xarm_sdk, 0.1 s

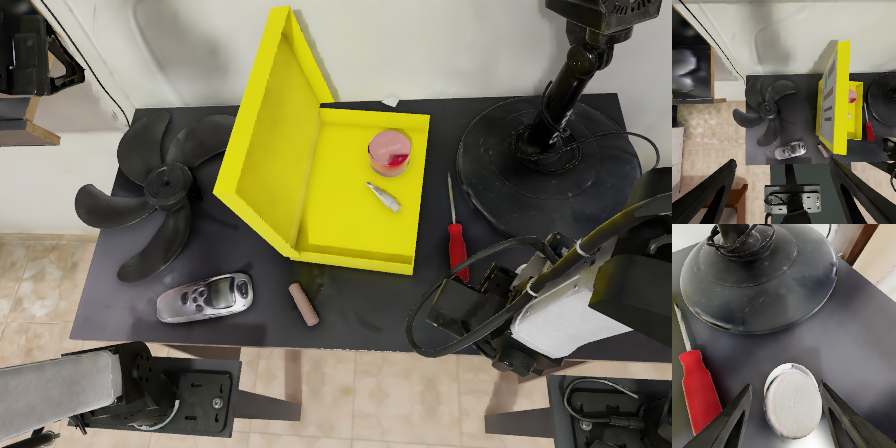R 191 -194 39, 62 -32 -72, -50 -86 -5, 67. L 273 346 423, 50 -2 -86, -2 -100 1, 92. Camera -13 -2 715, 40 13 -91, 6 -99 -12
right.set_servo_cartesian([191.1, -194.3, 39.1, -176.2, -44.1, -32.9])
right.set_gripper_position(625)
left.set_servo_cartesian([272.7, 346.1, 422.5, 179.4, -30.2, -0.8])
left.set_gripper_position(850)

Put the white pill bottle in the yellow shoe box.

right.set_servo_cartesian([191.2, -200.0, 35.4, -180.1, -44.3, -29.7])
right.set_gripper_position(565)
left.set_servo_cartesian([272.7, 346.1, 422.5, 179.5, -30.2, -0.8])
